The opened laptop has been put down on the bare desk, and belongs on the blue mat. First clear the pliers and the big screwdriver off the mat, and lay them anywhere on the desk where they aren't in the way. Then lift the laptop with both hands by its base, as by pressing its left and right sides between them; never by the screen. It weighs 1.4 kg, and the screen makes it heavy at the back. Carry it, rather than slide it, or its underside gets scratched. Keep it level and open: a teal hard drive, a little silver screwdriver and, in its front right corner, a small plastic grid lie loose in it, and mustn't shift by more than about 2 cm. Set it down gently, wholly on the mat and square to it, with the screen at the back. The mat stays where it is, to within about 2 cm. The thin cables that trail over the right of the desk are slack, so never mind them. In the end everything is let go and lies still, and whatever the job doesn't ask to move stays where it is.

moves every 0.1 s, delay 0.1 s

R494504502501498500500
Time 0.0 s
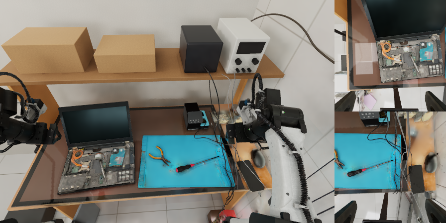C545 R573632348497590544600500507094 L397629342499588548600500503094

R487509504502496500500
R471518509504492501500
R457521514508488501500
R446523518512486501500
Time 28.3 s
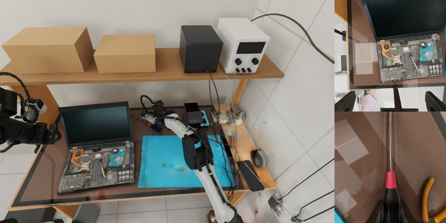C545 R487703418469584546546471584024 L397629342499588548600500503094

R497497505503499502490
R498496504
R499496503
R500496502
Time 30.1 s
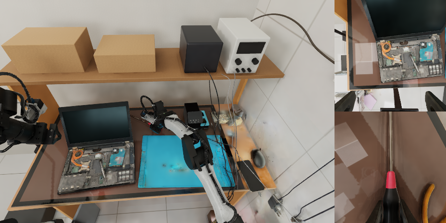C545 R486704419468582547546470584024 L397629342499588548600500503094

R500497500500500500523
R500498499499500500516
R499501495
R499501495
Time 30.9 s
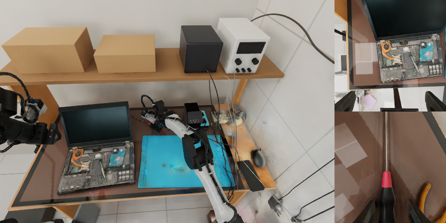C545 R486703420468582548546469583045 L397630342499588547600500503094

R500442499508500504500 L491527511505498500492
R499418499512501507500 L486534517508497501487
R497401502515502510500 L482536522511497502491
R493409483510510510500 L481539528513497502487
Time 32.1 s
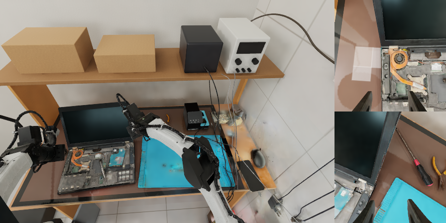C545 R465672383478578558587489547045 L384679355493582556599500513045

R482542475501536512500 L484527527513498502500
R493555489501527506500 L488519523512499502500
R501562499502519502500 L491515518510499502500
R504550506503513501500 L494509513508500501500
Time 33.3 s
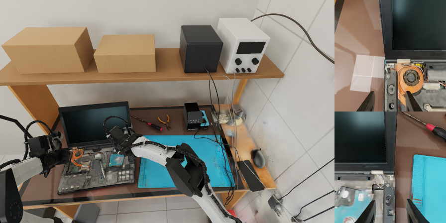C545 R459689375489577563598500518042 L380691362490575565599501515041

R501510502502502498500
R500504501
hold
R498497499
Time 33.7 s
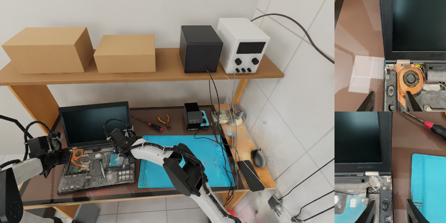C545 R460692376491576564599498516042 L380691362490575566599500515041

R499498499
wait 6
R499502498 L500505499
R498506496500499500500 L501510498
R497513494 L501518498500499500500
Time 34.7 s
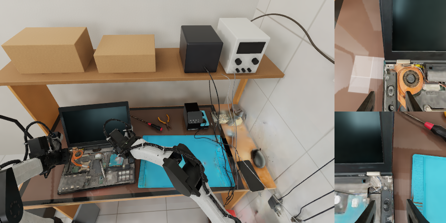C545 R460692376491576565599498516042 L381693361491575565599499515041

R497519493500498500500 L500521499
R497518495 L499517502
R497516498 L498510505502499501500
R497513501 L496503507503499502500
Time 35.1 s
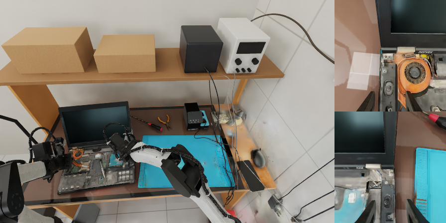C545 R460696373491576564598497517042 L381700360491577564599498515041

R497514501 L497505505502499502500
R498516501 L499507502
R499516500 L500509499
R500513500 L500509497
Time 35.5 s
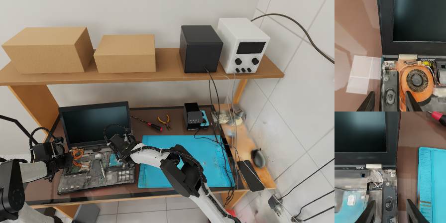C545 R459698374490576565598498517042 L380700362490574567599499516041

R500510500 L501509496
R500508500 L502510495497500500500
R500508500 L502509494496500500500
R500508500 L502510493496500500500
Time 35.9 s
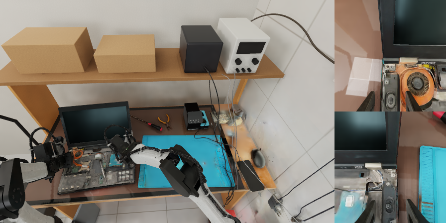C545 R459699374490575565598498517042 L380700363490572568599499516041

R500508499 L502510493495500500500
R501508499 L502510493496500499500
R501505499 L502509493496499499500
R501504499 L502509493495500499500
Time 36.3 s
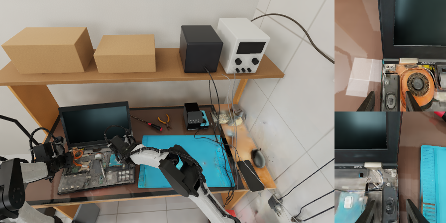C545 R459700374490575565598499517042 L380700363490572569599499516041

R501504499 L502509493495500499500
R501504499 L502509493495499499500
R501504499 L502509493495500499500
R501504499 L502509493495500499500
R501504499 L503509493496500499500
R501504499 L503509493496500499500
R501504499 L503509493495500499500
R501503499 L503509493495500499500
R501504499 L502509493495500499500
R501503499 L503509493495500499500
R501503499 L503509493495500499500
R501503499 L503509493496500499500
R501503499 L503509493496500499500
R501503499499500499470 L503509493495500499470
R501503499499500499470 L503509493495500499470
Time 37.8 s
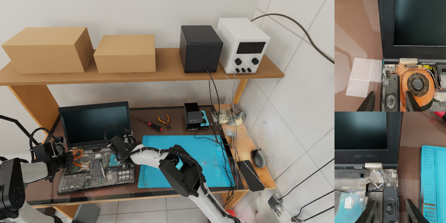C545 R458700374489575566598499517028 L380700363490572569599498515027

R503503499499500499484 L502509493495500499484
R502503498498499499492 L502509492495499500489
R502503498498499499492 L502509492495499500489
R502503498498499499491 L502509492495499500489
R502501500499499499490 L500506493496499500490
R502498501500499499490 L500503495497499500490
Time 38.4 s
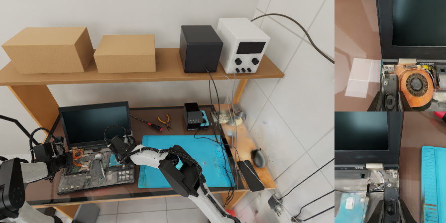C545 R458700374489574566599499517021 L381700363491572569599498515023

R501491506503499500490 L499495500500499501490
R500485510506499500490 L499487504503499501490
R500477512507499500490 L497479506504499502490
R499470513508499501490 L497472508505499502490
R500466511506499500490 L497466506503499501490
R500461510505499500490 L497460505502499501490
R501459508503500500490 L497458505
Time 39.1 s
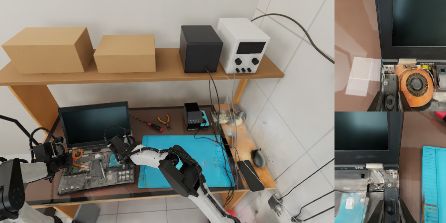C545 R458700374488575565598499519021 L380700361490575565599499517023

R502457508503501500490 L498458507504500502490
R503457509504502501490 L498457512506501502490
R502457511506503502490 L498457516508502502490
R502458513507503502490 L497457518510502503490
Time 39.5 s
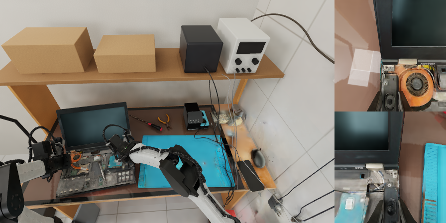C545 R458699372489578561598498521021 L381699358490580559598499519023

R502458514508504502490 L497458519512502503490
R502458515508504502490 L497458520512503503490
R502458515509504503490 L496458521513503503490
R502459516509504503490 L497458522513503504490
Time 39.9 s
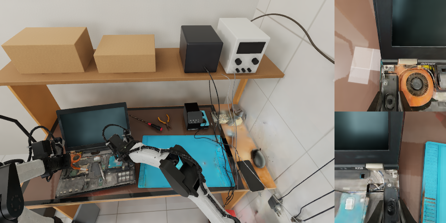C545 R458699371489580559598497521021 L381699357490581557598499519023

R501460515510504503490 L497459523514503504490
R500461515510503503490 L496460524515503504490
R499463515511504504490 L495462526515503504490
R500466515510504504490 L496466525515503504490
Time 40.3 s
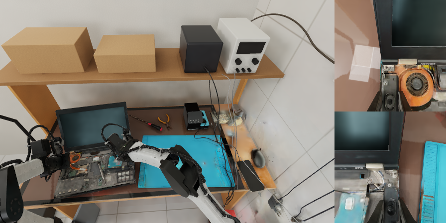C545 R457696372489580560598497522021 L380696356489581557598499520023

R502472512509503503490 L497472523513503503490
R502479509507503503490 L498480519511503502490
R501486507504502503490 L498486515509502502490
R501493505502501502490 L498492511507501502490
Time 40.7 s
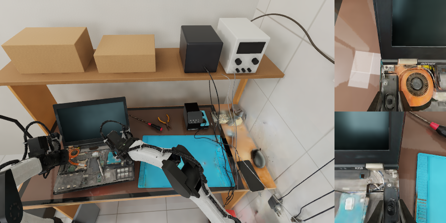C545 R457690374490575566598496519021 L380691360490577563598498518023

R500497503 L498495508505501502490
R500499502 L498496506504500502490
L498498505503500502490
L498499503
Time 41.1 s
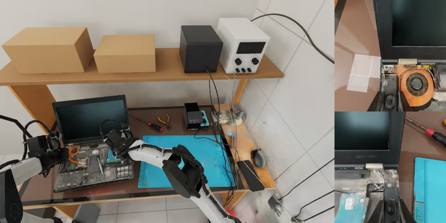C545 R457689375490573568598496519021 L380690362490575566598498517023

R500502499 L498500502
R500502498
R500503498 L499502500
R500503497 L499503499
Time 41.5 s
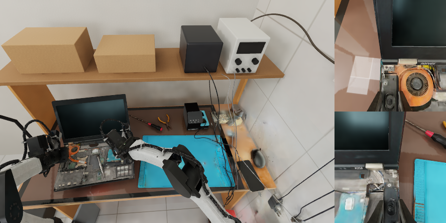C545 R457688376490573568598496518021 L380689363490573567599499517023

R500504497 L499503498
R500504496 L499504497
R500504496 L499504497
R500503496 L499504497
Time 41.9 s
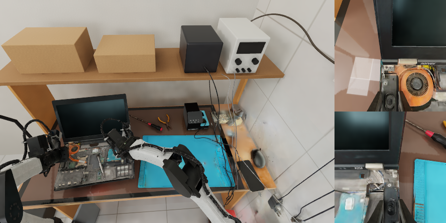C545 R458689376490573567598497518021 L380689363489573568599499517023

R500503496 L499504497
R500503496 L499504497
R500502497 L499503497
R499501497 L498502498
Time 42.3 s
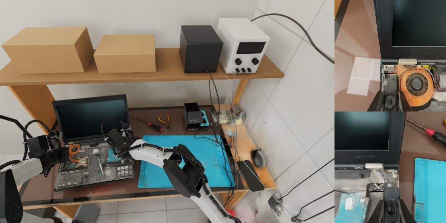C545 R458689375490574567598497519021 L380689363490573567599499517023

L498501499
L498501499
R501500499 L500501500
R502500499 L502501500
R511500500 L510501501
R519500501500501500490 L518501503499500500490
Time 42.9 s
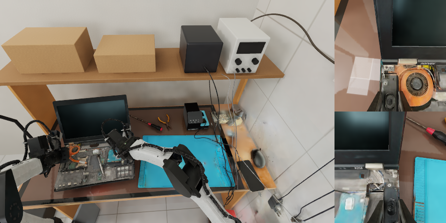C545 R459690375490574566598497518021 L381689363490573567599499516023

R534500503 L532501506
R543499507501500501490 L542498508500500501490
R555497510502500501490 L554496511
R562495514503499501490 L560494512501498501490
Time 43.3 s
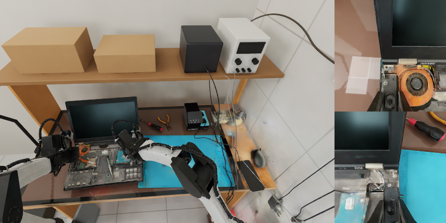C545 R475691373494577564599497513021 L397692365495575566599498511023

R566493517505499502490 L564492514502498502490
R567493518506499502490 L565492515502497503490
R567493521506499502490 L564492519502497504490
R567493523507499502490 L564494522501496504490
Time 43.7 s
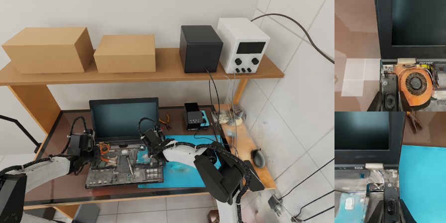C545 R501691373496578562600498509021 L423690368500574567600496505023

R567494524508499502490 L564496521500495504490
R566496522508498501490 L563498518499495505490
R563498522507497501490 L561502515498494505490
R562500523507496501490 L559505515498493505490
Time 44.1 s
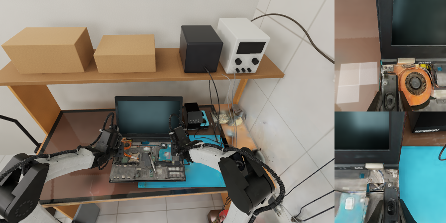C545 R529690375499579562600498503021 L451690374504573568600496498023

R557502523508496501490 L555506514498492506490
R554502523508496501490 L551507513499492506490
R544501523509495501490 L541506511499492506490
R537499524510494501490 L534504511500491507490
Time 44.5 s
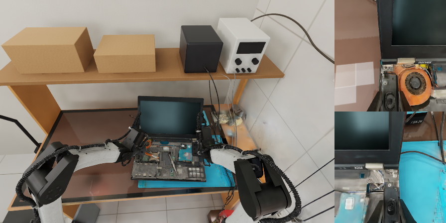C545 R553694375502580560600498499021 L475693378508574567600495494023

R527498525511494502490 L524503510501490507490
R520497525511493502490 L517503509501490507490
R508497525511492501490 L505503507502489507490
R500498525511492502490 L497504505501489507490
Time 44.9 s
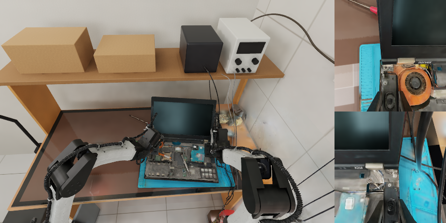C545 R566695375503580559600498497021 L488695380509574566600495492023

R492500525511492502490 L489505504501488507490
R489502525511492502490 L485506504501488508490
R486501525511492502490 L482506503501488508490
R485500525511492502490 L481504503501488508490
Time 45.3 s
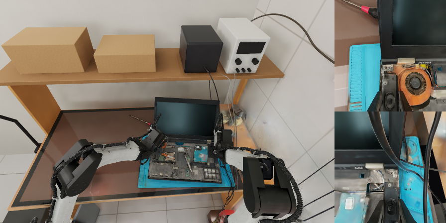C545 R568696375504580560600498496021 L490696380510574566599494492023

R484500526510492502490 L480503503501488508490
R484499526510492502490 L480503503501489508490
R484499526510492503490 L480503504501489508490
R484499526510492503490 L480503503501489508490
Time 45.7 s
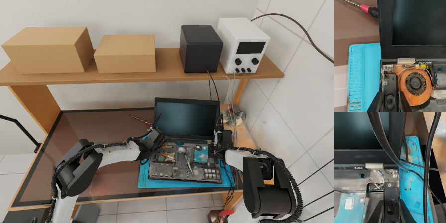C545 R568696375504580560600498497021 L490696380509574566600495492023

R486499524510492502490 L482505503502489508490
R489497521510494502490 L483505502503491507490
R491495519511495501490 L484505503504493506490
R492496516510496502490 L485507502503494506490
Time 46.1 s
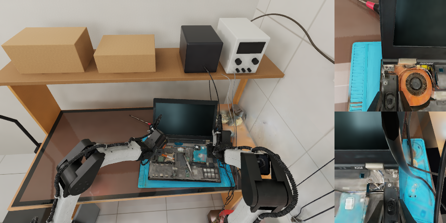C545 R567699377502578562600499499021 L489698380505575566600496497023

R492498515510496502490 L486509502503495506490
R493499513509496501490 L487512501503495506490
R493500513508496501490 L486513501503495506490
R493501512507497501490 L486514500503496506490
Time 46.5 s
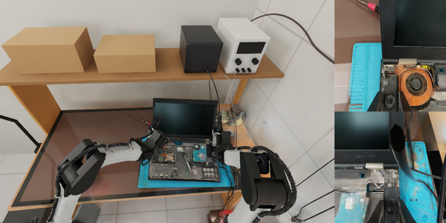C545 R567699378501577564600498500021 L489698381504574567600496498023

R493503512507497502490 L486515500503496506490
R493505511507497502490 L486516500503496506490
R493506511507497502490 L486516500503496506490
R493508511506497502490 L486517500503496507490
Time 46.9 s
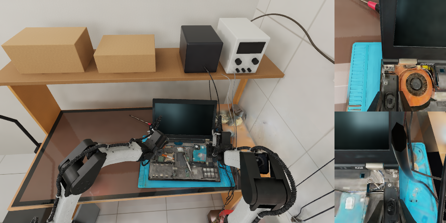C545 R567699378501576565600498500021 L489699381504574567600496499023

R493509511505497502490 L486518500502496507490
R493511511505497502490 L486519499502497507490
R493513511505497502490 L486521499502497507490
R493514511505497502490 L486522499502497507490
